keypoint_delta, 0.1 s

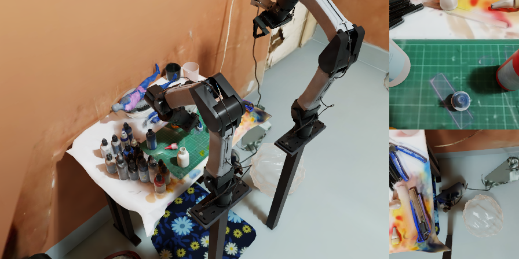R 248 716 1132, -30 90 33, 74 0 67, 92. L -7 940 904, 45 73 52, 74 2 -67, 39. Camera 1018, 0 74 67, 100 0 0

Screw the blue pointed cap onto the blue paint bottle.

R500500500500500500500500500 L501509498504495501512499495
